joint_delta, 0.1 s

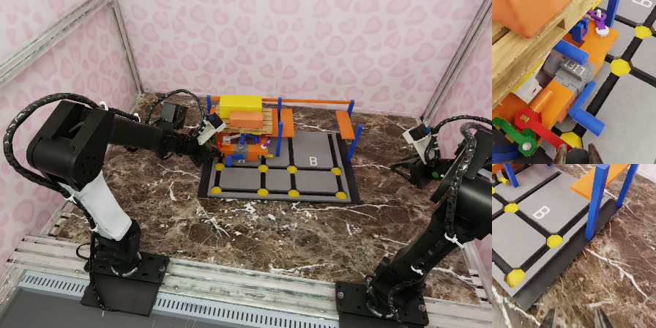R joints -35 91 59 -44 -54 -75, 330 -362 140, 56 59 -58, 72 -69 0, 30. L joints -10 85 41 1 29 28, 350 152 94, 50 -59 -64, -77 -64 -1, 17. Camera -278 -32 746, 67 10 -74, 15 -99 0

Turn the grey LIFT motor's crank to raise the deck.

R500500500500500500501 L492484489494493493495
